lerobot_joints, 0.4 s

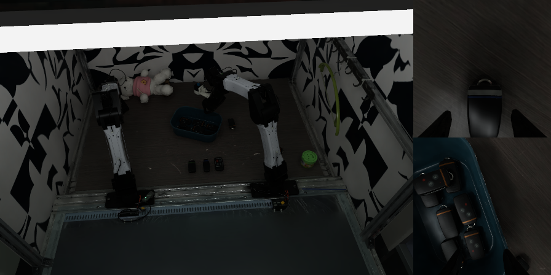R joints 29 116 99 -52 -6 -18, 405 -59 111, 25 27 -93, 74 -67 1, 45. L joints 9 125 97 -43 -8 -23, 478 410 34, 27 19 -94, 56 -83 0, 67. Camera -668 36 1138, 65 -5 -75, -8 -100 0
{"right_j1.pos": 29.0, "right_j2.pos": 116.1, "right_j3.pos": 99.1, "right_j4.pos": -52.4, "right_j5.pos": -6.2, "right_j6.pos": -18.0, "right_grip.pos": 49, "left_j1.pos": 9.1, "left_j2.pos": 125.2, "left_j3.pos": 96.9, "left_j4.pos": -43.4, "left_j5.pos": -7.9, "left_j6.pos": -23.0, "left_grip.pos": 72}

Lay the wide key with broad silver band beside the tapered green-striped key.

{"right_j1.pos": 20.0, "right_j2.pos": 114.0, "right_j3.pos": 95.2, "right_j4.pos": -61.2, "right_j5.pos": 3.0, "right_j6.pos": 15.4, "right_grip.pos": 54, "left_j1.pos": 9.0, "left_j2.pos": 127.6, "left_j3.pos": 97.2, "left_j4.pos": -42.0, "left_j5.pos": -7.0, "left_j6.pos": -22.2, "left_grip.pos": 72}
